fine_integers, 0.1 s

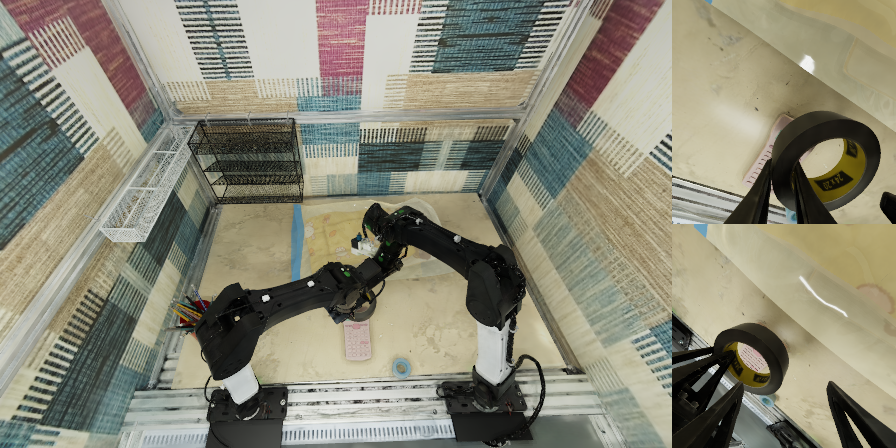R 286 -42 118, -17 27 -95, 60 -73 -32, 85. L 216 44 91, 22 -3 -97, 55 -82 15, 21. Camera -122 65 874, 64 0 -77, -3 -100 -2
28583,-4195,11787,-26547,-9480,1046,8465,21565,4446,9137,28966,9045,3141,2099

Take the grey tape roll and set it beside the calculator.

27658,-3303,10680,-26498,-9509,762,7137,21532,4483,9099,29013,9067,3104,1580
